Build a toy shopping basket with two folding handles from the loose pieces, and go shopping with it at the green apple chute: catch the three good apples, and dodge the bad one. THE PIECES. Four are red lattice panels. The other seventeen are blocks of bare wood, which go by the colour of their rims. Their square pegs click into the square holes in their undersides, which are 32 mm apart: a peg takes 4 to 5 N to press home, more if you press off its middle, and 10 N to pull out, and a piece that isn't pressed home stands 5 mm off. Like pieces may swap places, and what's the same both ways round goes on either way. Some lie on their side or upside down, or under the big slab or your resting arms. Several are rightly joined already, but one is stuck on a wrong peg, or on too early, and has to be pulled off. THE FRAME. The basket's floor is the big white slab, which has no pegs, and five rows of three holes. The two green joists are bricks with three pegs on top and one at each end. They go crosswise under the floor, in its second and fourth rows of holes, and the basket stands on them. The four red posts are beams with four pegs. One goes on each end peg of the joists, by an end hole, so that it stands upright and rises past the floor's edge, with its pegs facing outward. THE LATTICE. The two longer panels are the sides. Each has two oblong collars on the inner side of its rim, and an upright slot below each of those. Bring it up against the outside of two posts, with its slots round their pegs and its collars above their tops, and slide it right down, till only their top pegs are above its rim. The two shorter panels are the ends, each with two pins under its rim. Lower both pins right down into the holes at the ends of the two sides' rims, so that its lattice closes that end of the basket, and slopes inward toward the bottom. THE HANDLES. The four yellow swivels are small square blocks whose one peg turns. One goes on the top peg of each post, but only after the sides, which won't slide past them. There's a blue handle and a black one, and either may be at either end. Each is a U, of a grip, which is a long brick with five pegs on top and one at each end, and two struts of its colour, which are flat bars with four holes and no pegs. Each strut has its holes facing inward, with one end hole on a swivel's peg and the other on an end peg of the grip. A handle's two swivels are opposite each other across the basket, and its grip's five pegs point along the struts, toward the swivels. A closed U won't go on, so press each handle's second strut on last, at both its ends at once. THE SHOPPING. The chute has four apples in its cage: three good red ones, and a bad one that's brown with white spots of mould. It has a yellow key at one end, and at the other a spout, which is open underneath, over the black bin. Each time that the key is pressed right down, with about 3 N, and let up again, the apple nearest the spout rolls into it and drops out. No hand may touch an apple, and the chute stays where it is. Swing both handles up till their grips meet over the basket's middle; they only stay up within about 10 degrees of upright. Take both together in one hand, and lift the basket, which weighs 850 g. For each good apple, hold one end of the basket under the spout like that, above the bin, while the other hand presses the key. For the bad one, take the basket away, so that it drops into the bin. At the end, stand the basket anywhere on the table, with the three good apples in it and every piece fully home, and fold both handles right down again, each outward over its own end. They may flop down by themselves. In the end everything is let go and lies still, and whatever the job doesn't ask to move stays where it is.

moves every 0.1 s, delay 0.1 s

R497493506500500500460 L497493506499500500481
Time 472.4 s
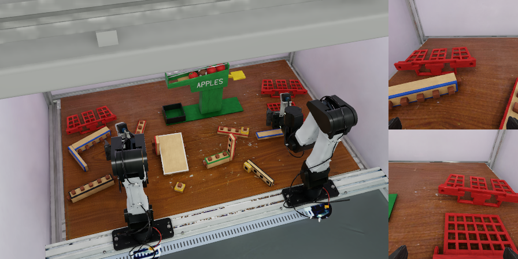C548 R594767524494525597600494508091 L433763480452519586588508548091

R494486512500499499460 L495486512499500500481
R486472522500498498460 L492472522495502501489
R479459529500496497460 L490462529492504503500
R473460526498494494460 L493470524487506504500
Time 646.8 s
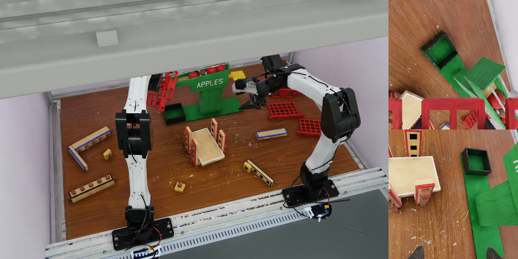C548 R547741508430570515490469595060 L471723510513585551522448582047

R503481517509521493500 L541511491491496491490
R500473520511524496500 L546514494492498491490
R499468523513528498500 L544518498492498492490
R496463523514531501500 L536522501492498494490
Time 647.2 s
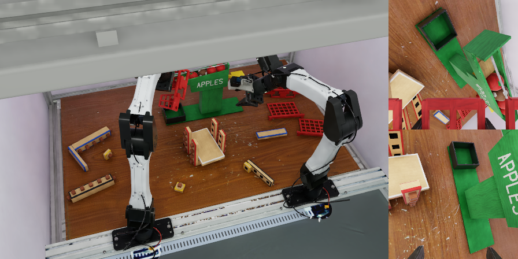C548 R544737510436572528500464593060 L482721508518585549515448584047

R495460523514532504500 L530525504492498495490
R495457522514533508500 L520524506493499497490
R495456522513533512500 L512524507493500499490
R494455519513533515500 L508524507493500500490
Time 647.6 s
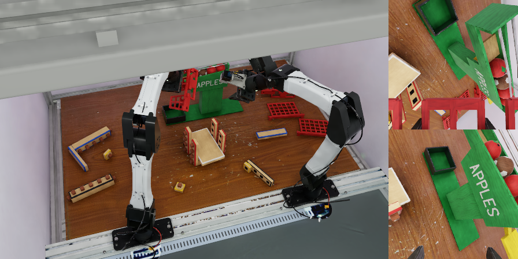C548 R538730511442567546519455588060 L489722507521585548511449585047

R494452517512532518500 L507523506494501500490
R494451515512531521500 L507523505494501500490
R495449513511530523500 L507523504494501500490
R495450510510529525500 L507524504493502501490
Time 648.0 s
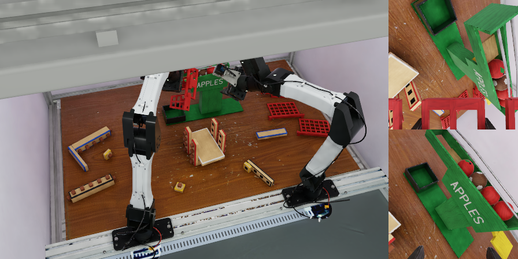C548 R532722511445556561540454579060 L490722507521585548510449585047

R495451507509528527500 L507524503493502501490
R496453504508527529500 L507524503493502501490
R497454503507526530500 L507524503493502501490
R499458501506525531500 L507524503493502501490
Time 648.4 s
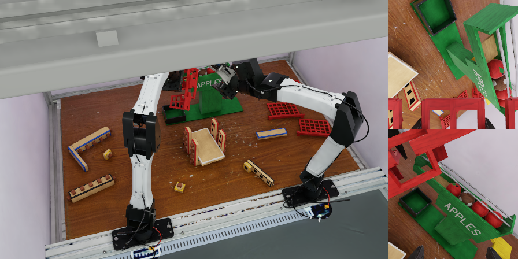C548 R525714508446543572561461569060 L490722508521585549510449585047

R499463499504524531500 L507524503493502501490
R500468497502523531500 L507524503493502501490
R500475495501523531500 L507524503493502501490
R501482494499522530500 L506521502494501501490
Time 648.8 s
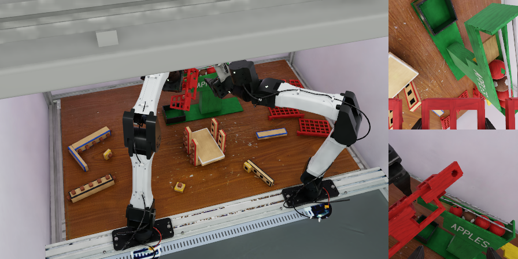C548 R520705503446527579577477560060 L490723508521585547510450586047

R500488493498521530500 L504514500496501500490
R501493492497520529500 L502506498
R501496491496519530500 L500503498
R501499488495518530500 L500503498
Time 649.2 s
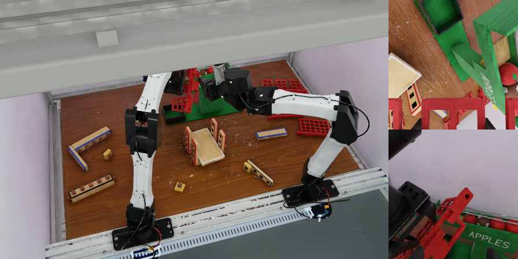C548 R515702496448517584585499553060 L491727509521587544511453587047

R501501487494517531500 L500503498
R501506485493516531500 L500503498
R502510484493516531500 L500503498
R502516482492515530500 L500503498
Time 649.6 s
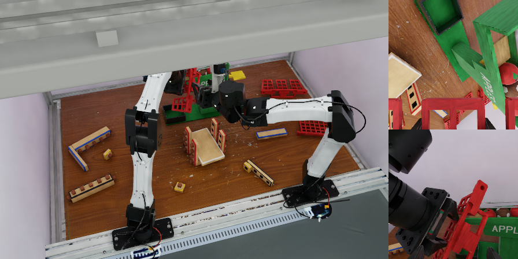C548 R510704488449509586584524548060 L492727509522587544511453587047

R502521480491514530500 L499503498
R507515489493513523500 L499503498
R508518491493513521500 L499503498
R509519493493512520500 L499503498
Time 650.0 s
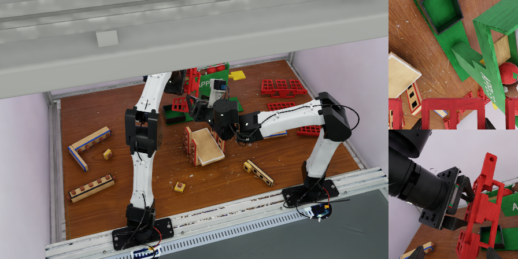C548 R506710479450505586578545543060 L492727509522587544511453587047

R508524490493511518500 L499503498
R509520495495510512500 L499503498
R510517499496510510500
R512514501497510509500
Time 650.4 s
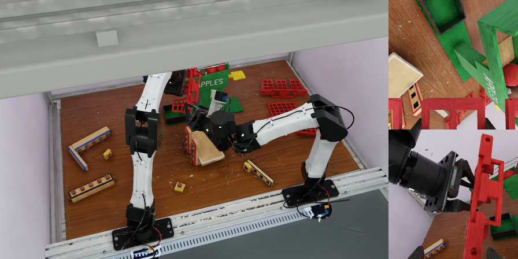C548 R504716474450504587572557539060 L492728508522588543511454588047

R511516500497509508500 L500497500
R510518500498509506500 L500497500
R511514503498509505500 L499497500
R512512504498509504500 L499497500
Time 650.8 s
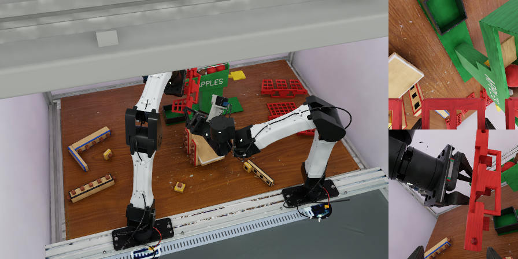C548 R503720472450504587569562537060 L492728508522588543511454588047

R512511504499508504500 L500497500
R511513503499508503500 L500497500
R511515502499508502500 L499497500
R511514503499508502500 L499497500
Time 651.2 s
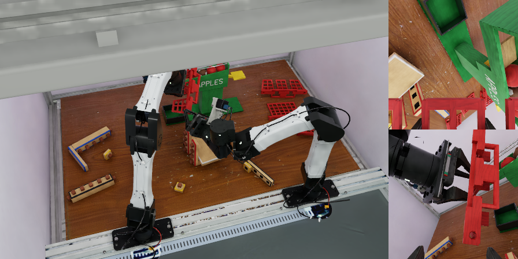C548 R503722471450503587567565536060 L492728508522588543511454588047

R512511504499509502500 L500497500
R512508506499509501500 L499497500
R512507506499509501500 L499497500
R512506507500509501500 L500497500
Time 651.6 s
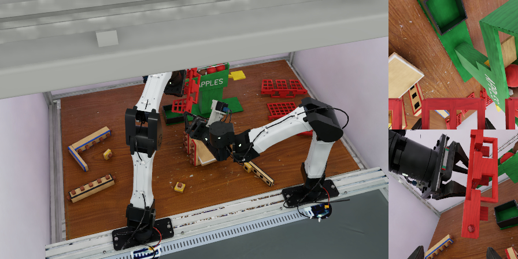C548 R503723471450503586566566536060 L492728508522588543511454588047

R512506507500509500500 L499497500
R512506507500509500500 L499497500
R512506506500508500500 L499497500
R512506506500508500500 L499497500
R512506506500508500500 L499497500
R512506506500508500500 L500497500
R512506506500508500500 L500497500
R511505506500508500500 L500497500
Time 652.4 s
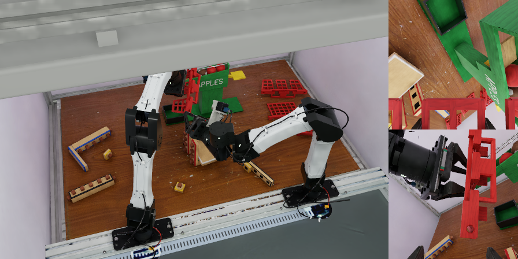C548 R504724471451503587566566535060 L492728508522588543511454588047

R509504505500506500500 L500497500
R506502503500504500500 L500497500
R504502502500503500500 L500497500
R503501502 L500497500
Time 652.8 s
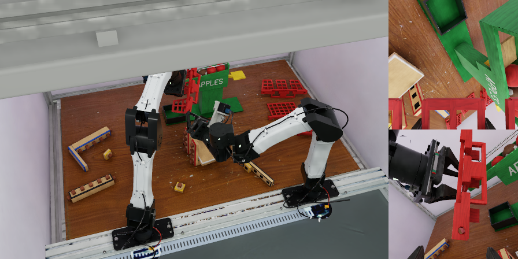C548 R505725472455503589568566532060 L492728508522588543511454588047

R503501502 L499497500
R503501502 L499498500
R503501502 L499497500
R502501501 L500498500
R503501501 L500498500
R503501501 L500498500
R502501501 L500498500
R502501502 L500498500
R502501501 L499497500
R502501503499501501500 L499498500
R502501505498501502500 L500498500
R501501509496501504500 L500498500
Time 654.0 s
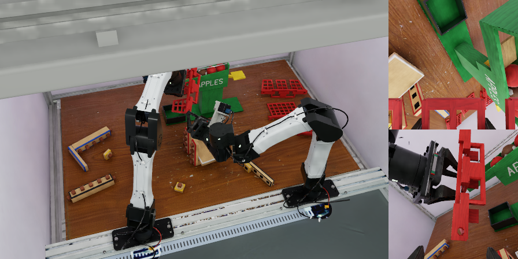C548 R506725472455503589567567531060 L492728508522588543511454588047

R500500513495500505500 L499498500
R496500518496500503500 L500498500
R493499523497500502500 L500498500
R493497518 L500498500
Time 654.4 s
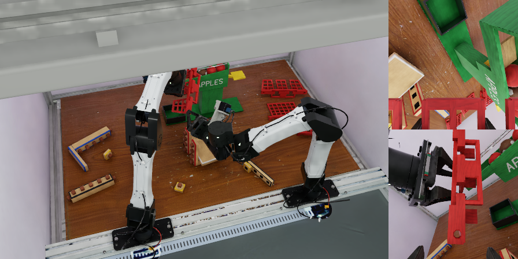C548 R505726475455505589564571529060 L492728508522588543511454588047

R491496516 L500497500
R490496514 L499497500
R490495515 L499498500
R493495513 L500498500
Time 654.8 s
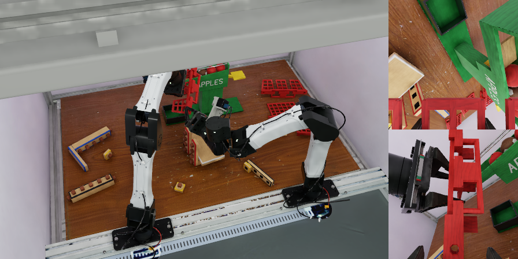C548 R503727479455506589564571528060 L492728508522588543511454588047

R494494511 L500498500
R494493511 L499498500
R493493512 L499498500
R494494513 L500498500
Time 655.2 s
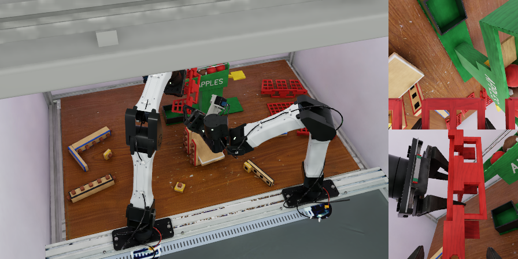C548 R502727481454506589564572528060 L492728508522588543511454588047

R494494512 L500498500
R495494510 L499498500
R496493507 L499498500
R498493506 L499498500
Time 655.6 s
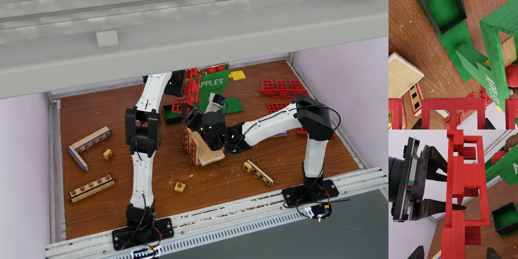C548 R501727483454507589564572528060 L492728508522588543511454588047

R498492505 L500498500
R498493505 L500498500
R498493506 L500498500
R498492506 L499498500
R498492505 L500498500
R499493506 L500498500
R499493506 L499498500
R499493506 L499498500
R499493506 L500498500
R499493506 L500498500
R499493506 L500498500
R499494505 L499498500
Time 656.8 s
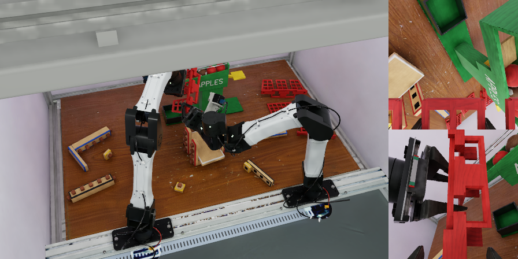C548 R501726484454506589563572528060 L492728508522588543511454588047

R499497502 L500498500
L500498500
L499498500
L499498500
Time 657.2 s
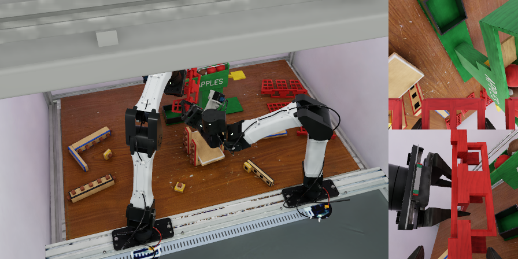C548 R500725485455506589563573528060 L492728508522588543511454588047

L499498500
L499498500
L500498500
L500498500
L500498500
L500498500
R500499500500500500460 L500498500
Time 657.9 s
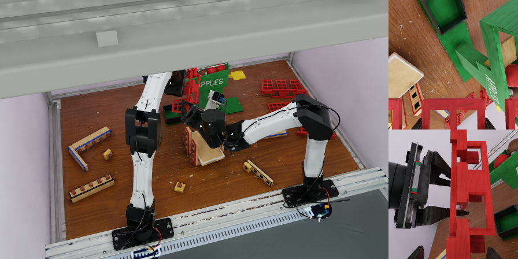C548 R500725485455506589564572528060 L492728508522588543511454588047

R500500500500500500460 L500498500
R500500500500500500460 L500498500
R499498499500499501479
R499498499500499501479
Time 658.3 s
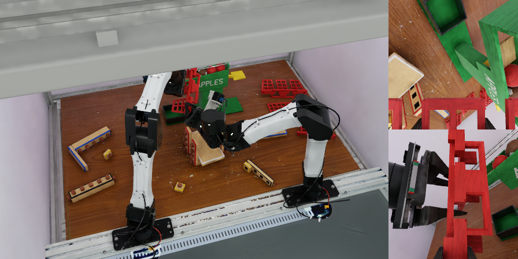C548 R501726485455506589565571527021 L491728508522588543511454588047

R499498499500499501479
R499498499
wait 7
L500499500500500500520
L500499500500500500520
L500500500500500500518
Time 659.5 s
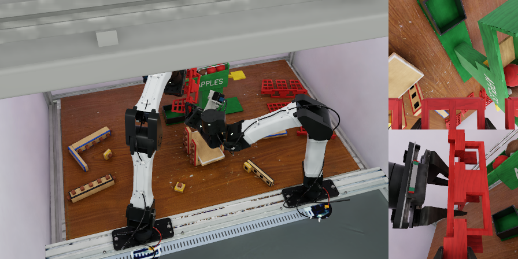C548 R500726485455506589565571528021 L491728508522588543511454588056

hold
L500502501
L500502501
L500502501
L500502501
L499498499
L498493496
L496486493
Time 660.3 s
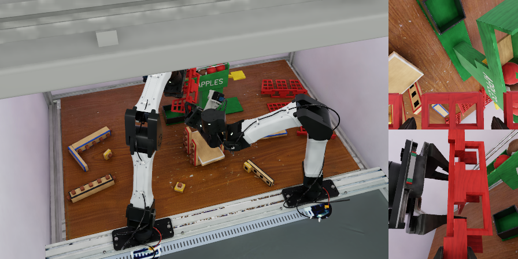C548 R500726485455506589564571528021 L491726508522587544511453588065

L494483489
L493482487
L493486485496500501500
L494498486494500501500
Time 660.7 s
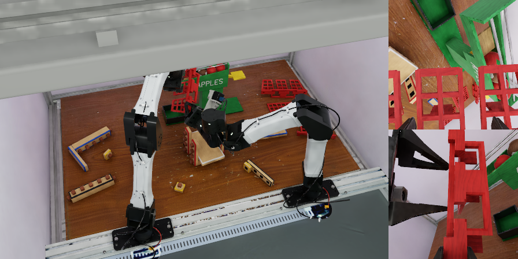C548 R500725485454506589564572528021 L491717506523585548510449585065

L494509490493500502500
L495520494491500502500
L496519497492500502500
L496518498493500502500
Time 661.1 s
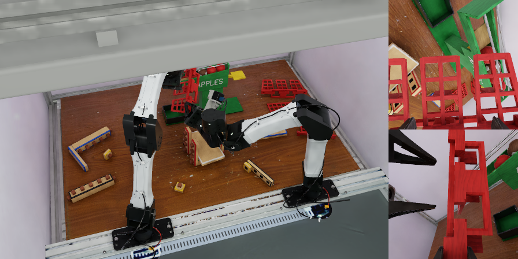C548 R500725485454506589564572528021 L491713504523584548510449585065

L496517499494500502500
L496517500494500502500
L496517500494501502500
L496517500494501501500
L496517500494500501500
L496517500494500502500
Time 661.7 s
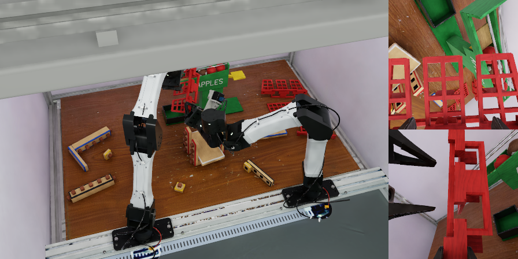C548 R500726485454506589564571528021 L491714504523585548511449585065

L497517500494500502500
L497517500494500502500
L497517500494501502500
L497517500494501502500
L498517500494501502500
L497516500494500502500
L497517500494500502500
L498516500494500501500
L498516501494501501500
L498517501494501501500
L497517501495500502500
L497518501494500502500
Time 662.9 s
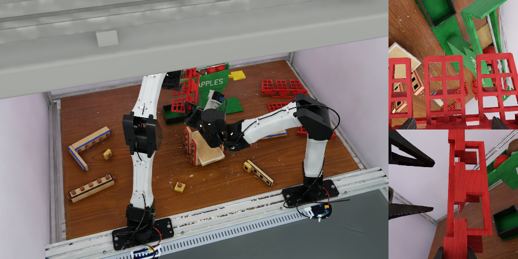C548 R500726485455506589564572528021 L490713503523585547511449586065

L497518501494500502500
L498517501494500502500
L498517501494500502500
R507495502 L493515499496502503500
R514489504 L489512497498504505500
R525481506 L481509494501507507500
R531476506499498498490 L476502491505509509500
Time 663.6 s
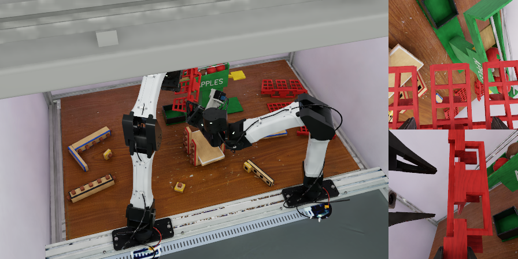C548 R502723485455506589564572528021 L489714502523586546513450586065

R526483507499498497490 L479500493506508508500
R521484501496495490490 L477498491509511511500
R516488494493491484490 L473500490510513514500
R503494486491488478490 L467503487510514518500
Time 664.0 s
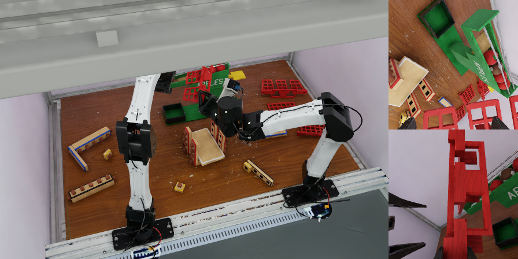C548 R512713486454507589564572528021 L482711498521583552523444580065

R493493480489487478490 L465500486512514519500
R481506474488487476490 L467502485513515521500
R475522469488487472490 L467505485512515522500
R471539465488487469490 L468508485512514524500
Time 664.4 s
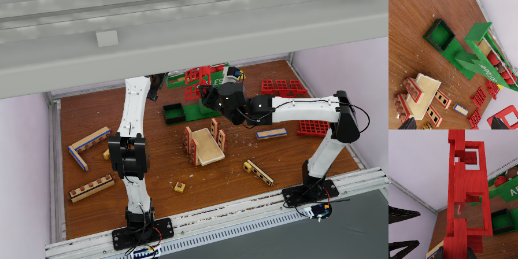C548 R511703481447521582570565529021 L473709489516578561541439568065

R472547464489488468490 L469509486511513525500
R484540475492493475490 L478510494507510519500
R487537476493494478490 L479510495507509519500
R488536476494495478490 L478514495506509519500
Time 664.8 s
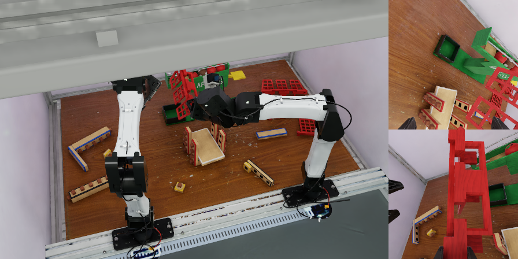C548 R502712471446542573581549532021 L466708482510572569559440555065

R487530479495496482490 L479517494504507517500
R487537476495496481490 L479514492505506518500
R490543477496496479490 L480513492506507519500
R491540479496496481490 L480516492504506518500
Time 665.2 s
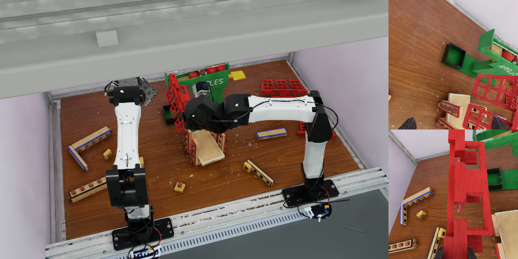C548 R498719464450553569587536535021 L461710477505568573570446546065

R493545480497497480490 L480516492504506519500
R496548482498497480490 L481517493504506519500
R496548483498498481490 L481519493503505519500
R500552487499498482490 L480520491503505521500
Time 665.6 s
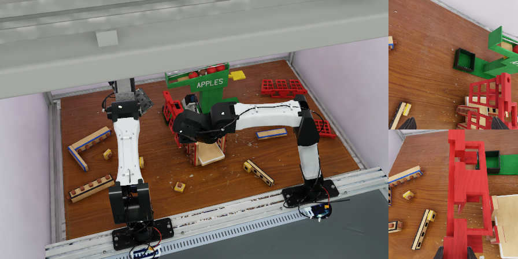C548 R495730458458563565590522537021 L457713471499564577581455538065

R503552491499498483490 L480520491503506522500
R505543495500499486490 L482519493502505520500
R508542499500500487490 L482520493502505520500
R509540501501500488490 L483521494502504520500
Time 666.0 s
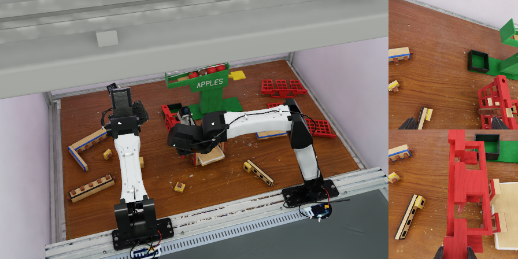C548 R495740455464568564591511539021 L453717465493559580589468532065

R509538501501500489490 L483522494501504519500
R506533502500500492490 L485518496501503517500
R504527502500500494490 L486516499500503515500
R503524503500500495490 L488516501500502513500
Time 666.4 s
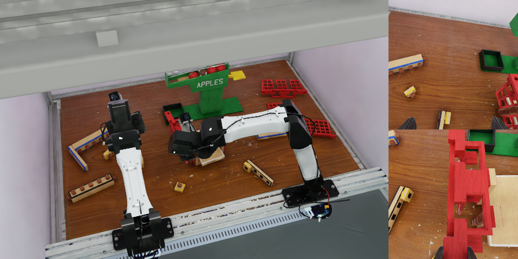C548 R498747456469570564592505539021 L449721461487554583594481528065

R503521503500500495490 L489515501499502511500
R502518503501500495490 L491514503499501509500
R502515503501500496490 L491513503499501508500
R502514503501500496490 L491514502499500508500
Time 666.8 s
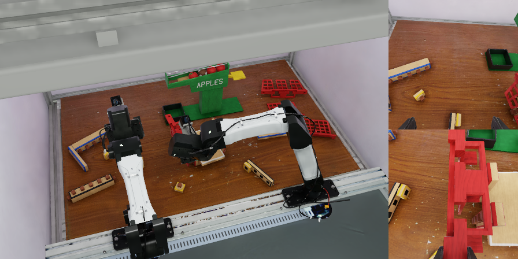C548 R498749455469571563592504539021 L448723459484551584596489525065

R503514503501500495490 L490516501498500508500
R502513503501500495490 L491515501498500507500
R502512503501500495490 L492512503498499505500
R502512502501500495490 L493510504498499503500
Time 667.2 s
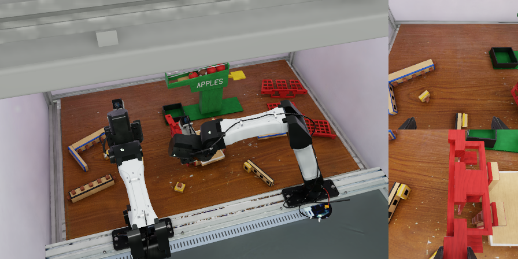C548 R498750455469571563592504539021 L447724458482550585597494524065

R502512502501500495490 L494510505498499502500
R502512503501500495490 L494510505498499502500
R502512503501500495490 L494510505498499502500
R502512503501500495490 L494511505498499502500
R502512502501500495490 L494511505498499502500
R502512503501500495490 L494511505498499502500
R502512502501499496490 L494511504498499502500
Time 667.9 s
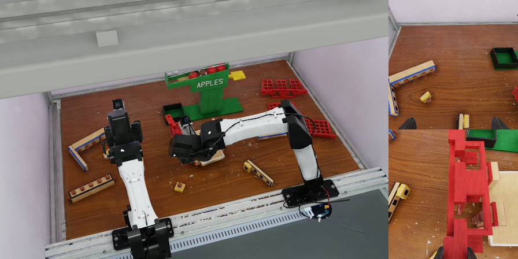C548 R498750455469571563592504539021 L447724458481549585597495524065

R502511502501499496490 L494511504
R502511502501500496490 L494511504497499501500
R502510502501500496490 L494511505497499501500
R502510502501500496490 L494511505497499501500
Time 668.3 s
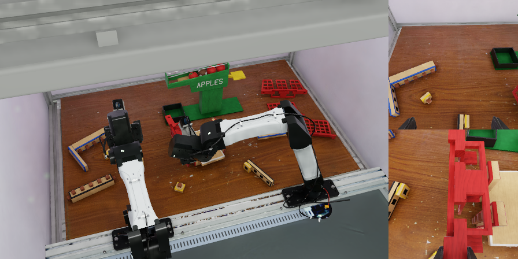C548 R498751455470571563592504540021 L447724458481549585597496524065

R502510502501500496490 L495511505497499501500
R502510502501500496490 L495511505497499501500
R502510502501500496490 L495511505497499501500
R502509502501500497490 L495511505497499501500
R502507502500500497490 L495511505497499501500
R502504502 L495511504
R502502502 L496508503
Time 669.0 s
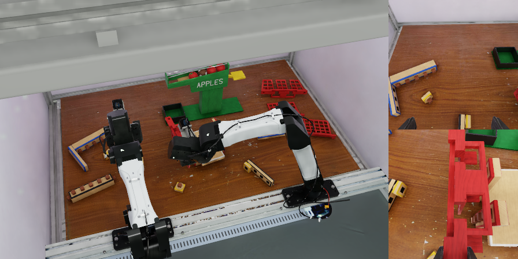C548 R498752455471572564592502540021 L446726459481550585597496524065

R502502502 L498503502
R502502502 L498500501
R502502502
R502502502
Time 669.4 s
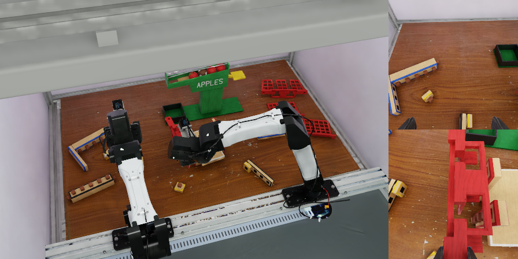C548 R498752456471572564592502540021 L446727459480551584597497524065

R502502501
R501502501
R501502500
hold
hold
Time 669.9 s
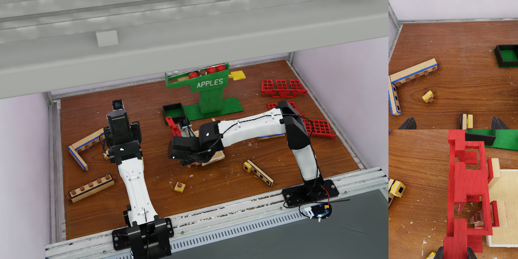C548 R498753456472572564592501540021 L446727459480550584597497525065

hold
R504501502
R507502504501499500490
R509502505
R507496505
R503486504500499506490
R504482505500500506490
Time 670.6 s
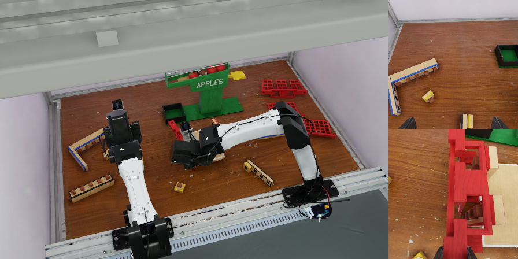C548 R501758457475573564591495541021 L446727459480550584597497525065

R506482506501500506490
R504483506501501505490
R504484505501501505490
R503484505501501504490
